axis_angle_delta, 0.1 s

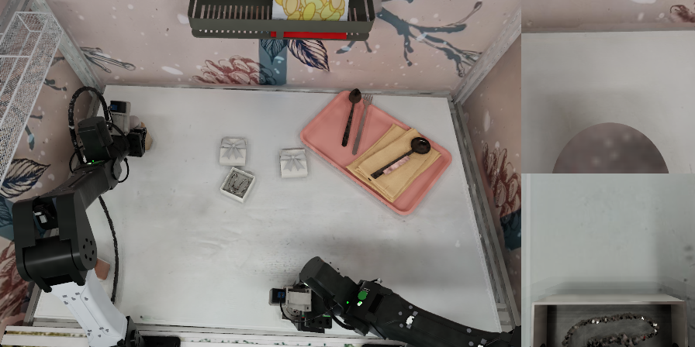R 114 -60 22, 1 49 -87, 100 -4 0, 72. L 549 387 77, 84 -8 -54, -8 -100 1, 44. Camera 34 15 882, 44 2 -90, 3 -100 -1

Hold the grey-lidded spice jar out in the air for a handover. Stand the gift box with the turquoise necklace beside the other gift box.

right position: 0.1 -0.1 2.1; rotation: -0.51 0.39 -0.77 0.4; gripper: 7.1
left position: -0.5 -0.5 3.7; rotation: -0.08 -0.12 -0.99 1.4; gripper: 4.2
